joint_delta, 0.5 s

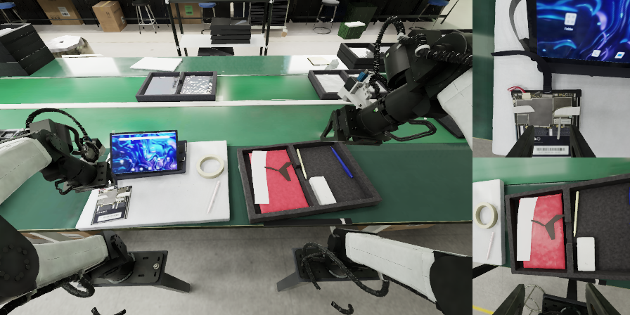R joints -8 66 78 -82 -16 -5, 226 -262 262, 37 24 -90, 6 -97 -23, 59. L joints 28 69 43 -49 5 17, 214 376 93, 28 4 -96, 17 -98 1, 34. Camera -85 -16 588, 62 -1 -78, -2 -100 0

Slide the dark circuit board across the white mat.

R500500500500500500501 L514498480557521529501
